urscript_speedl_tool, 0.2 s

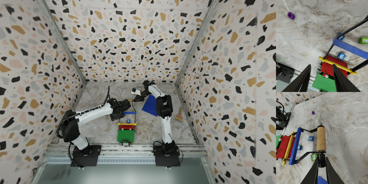R -1 766 537, -73 66 -17, 0 26 97, 18. L -146 749 354, -14 97 20, 91 5 40, 53. Camera 872, 3 76 64, 100 -4 0

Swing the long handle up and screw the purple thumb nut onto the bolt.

speedl(in_tool([0.000, 0.000, 0.000, 0.00, 0.00, 0.00]), a=5) # right
rq_move(255) # right
speedl(in_tool([0.119, -0.056, 0.049, 0.05, -0.11, -0.27]), a=5) # left
rq_move(111) # left
